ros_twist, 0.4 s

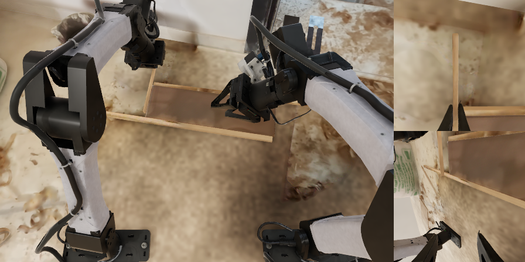R 282 -44 147, 9 74 -67, -9 -66 -74, 45. L 479 143 46, 25 -10 -96, -14 -99 7, 5. Camera -9 -11 704, 39 4 -92, 0 -100 -5

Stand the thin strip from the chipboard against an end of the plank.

right_twist: {linear: {x: -0.001, y: -0.014, z: 0.013}, angular: {x: 0.00, y: 0.00, z: 0.00}}
right_gripper: {position: 0.046}
left_twist: {linear: {x: 0.016, y: 0.015, z: -0.014}, angular: {x: 0.08, y: -0.02, z: -0.01}}
left_gripper: {position: 0.000}
